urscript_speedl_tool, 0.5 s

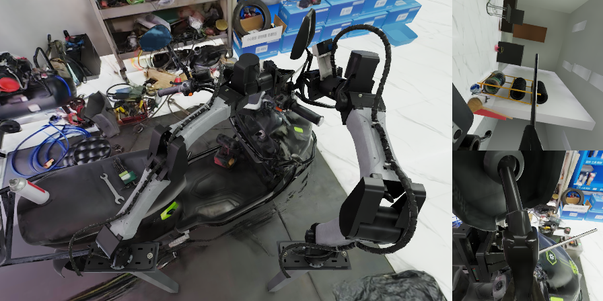R 229 512 601, -43 35 83, 89 -1 46, 12. L 205 559 670, 88 6 46, -3 -98 19, 0. Camera 950, -1 83 55, 100 1 0

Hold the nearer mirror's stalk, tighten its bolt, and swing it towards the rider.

speedl(in_tool([0.000, 0.000, 0.000, 0.00, 0.00, 0.00]), a=5) # right
rq_move(255) # right
speedl(in_tool([0.000, 0.000, -0.001, 0.00, 0.00, -0.01]), a=5) # left
rq_move(255) # left
